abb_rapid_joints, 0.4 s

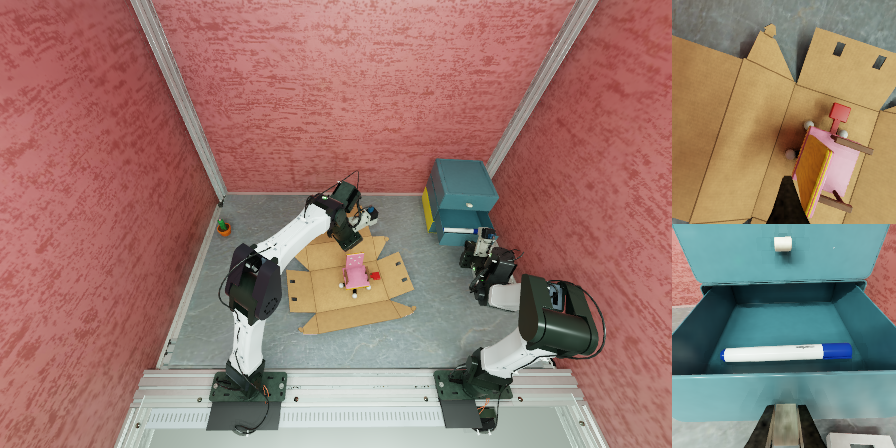R joints -16 91 25 48 -11 -2, 402 -390 115, 95 -8 -31, -9 -100 0, 14. L joints -34 113 105 -58 11 25, 371 16 168, 21 -38 -90, -88 -48 0, 0. Camera -130 85 869, 64 -2 -77, -1 -100 2
T_ROB_R: MoveAbsJ [-16.0,91.3,25.4,48.2,-10.9,-2.2], vmax, fine, tool0;
T_ROB_R: g_MoveTo 14.3;
T_ROB_L: MoveAbsJ [-33.8,113.0,104.5,-58.1,10.8,24.7], vmax, fine, tool0;
T_ROB_L: g_MoveTo 0.0;

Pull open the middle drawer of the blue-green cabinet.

T_ROB_R: MoveAbsJ [-17.3,86.2,20.1,48.3,-12.3,-2.5], vmax, fine, tool0;
T_ROB_R: g_MoveTo 6.2;
